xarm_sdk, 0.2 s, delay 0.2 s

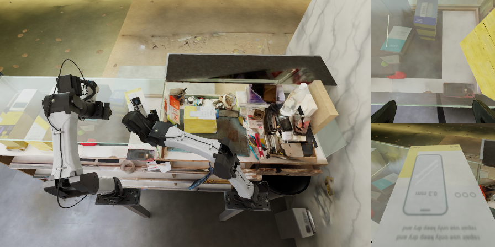R 300 196 265, 82 36 -44, 40 -92 -1, 91. L 274 360 314, 50 2 -86, 2 -100 -1, 92. Camera -178 -28 940, 54 2 -84, 3 -100 -1
right.set_servo_cartesian([300.3, 196.3, 265.3, -178.7, -63.6, 22.3])
right.set_gripper_position(836)
left.set_servo_cartesian([273.7, 359.6, 313.9, -179.6, -30.2, 1.1])
left.set_gripper_position(850)

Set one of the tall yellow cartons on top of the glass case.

right.set_servo_cartesian([281.2, 188.7, 275.1, -181.9, -64.4, 25.3])
right.set_gripper_position(850)
left.set_servo_cartesian([273.8, 359.6, 314.0, -179.7, -30.3, 1.1])
